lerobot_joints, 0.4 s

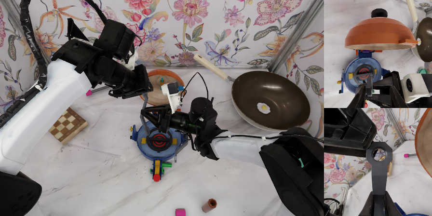R joints 33 108 52 53 -38 34, 357 51 185, 33 94 -4, 76 -29 -58, 16. L joints -28 107 113 -63 12 -36, 389 53 256, 37 -44 -82, -3 -89 46, 37. Camera 8 8 696, 58 -1 -81, 0 -100 1
{"right_j1.pos": 32.7, "right_j2.pos": 107.9, "right_j3.pos": 52.1, "right_j4.pos": 52.9, "right_j5.pos": -38.0, "right_j6.pos": 34.0, "right_grip.pos": 16, "left_j1.pos": -28.4, "left_j2.pos": 106.8, "left_j3.pos": 112.8, "left_j4.pos": -62.9, "left_j5.pos": 12.4, "left_j6.pos": -36.2, "left_grip.pos": 39}

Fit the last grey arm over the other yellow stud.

{"right_j1.pos": 32.7, "right_j2.pos": 107.9, "right_j3.pos": 52.1, "right_j4.pos": 52.7, "right_j5.pos": -37.9, "right_j6.pos": 34.0, "right_grip.pos": 0, "left_j1.pos": -28.6, "left_j2.pos": 108.4, "left_j3.pos": 110.9, "left_j4.pos": -62.6, "left_j5.pos": 12.0, "left_j6.pos": -36.8, "left_grip.pos": 27}
